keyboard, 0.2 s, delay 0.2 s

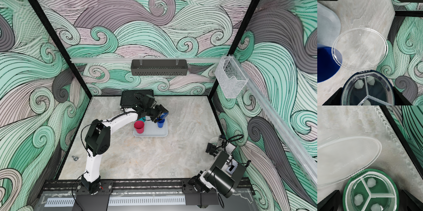R 407 884 352, 22 77 60, 94 0 -35, 92. L 44 731 528, 75 61 26, 54 -79 31, 73. Camera 898, 1 77 64, 100 -1 0

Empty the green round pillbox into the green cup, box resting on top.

L> a1 r1 k4 e1 l3 x11
